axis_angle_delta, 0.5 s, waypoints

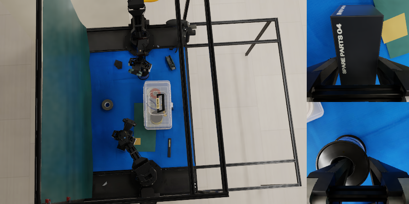R 11 -236 73, 10 25 -96, 93 -36 0, 27. L 130 228 65, -1 2 -100, -90 43 1, 49. Camera -38 548 2556, -1 -22 -98, -100 6 0

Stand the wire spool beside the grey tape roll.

right position: 0.2 -0.3 2.0; rotation: -1.00 -0.02 -0.05 0.8; gripper: 0.0
left position: 0.0 -0.1 2.4; rotation: 0.09 0.69 0.71 0.8; gripper: 0.7
